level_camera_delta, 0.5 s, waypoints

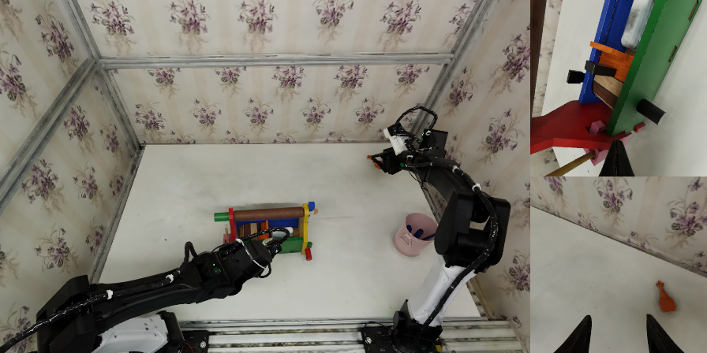R 389 698 678, -41 53 74, 87 -2 49, 50. L -63 760 365, 7 68 73, 40 65 -64, 0. Camera 875, 0 77 64, 100 0 0

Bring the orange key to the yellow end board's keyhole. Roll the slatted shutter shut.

R540537527502491503499 L508496526512497496500
